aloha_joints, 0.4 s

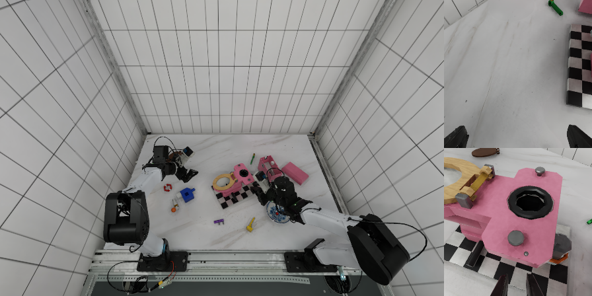R joints 30 74 25 18 -12 -6, 289 -91 106, 61 61 -50, 70 -71 -2, 19. L joints 2 90 57 -20 36 40, 388 220 132, 51 -57 -65, -76 -65 -2, 93. Camera -119 57 882, 64 1 -76, 0 -100 0
[0.041, 1.565, 0.990, -0.342, 0.630, 0.693, 0.99, 0.530, 1.289, 0.436, 0.314, -0.217, -0.113, 0.20]

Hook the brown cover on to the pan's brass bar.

[0.159, 1.714, 1.021, -0.212, 0.749, 0.751, 1.00, 0.530, 1.289, 0.436, 0.314, -0.217, -0.113, 0.21]
